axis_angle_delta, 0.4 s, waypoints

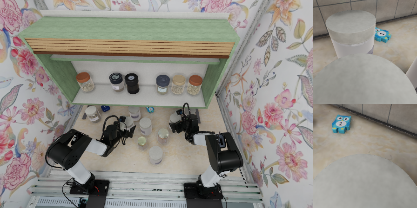R 400 -178 75, 73 46 -51, 53 -85 -1, 94. L 364 143 76, 86 -38 -34, -40 -92 0, 94. Camera -116 -58 891, 63 2 -78, 3 -100 0

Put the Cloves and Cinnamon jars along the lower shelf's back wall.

right position: 0.0 0.0 0.1; rotation: 0.41 -0.85 0.33 0.1; gripper: 5.2
left position: 0.0 0.0 0.0; gripper: 5.2
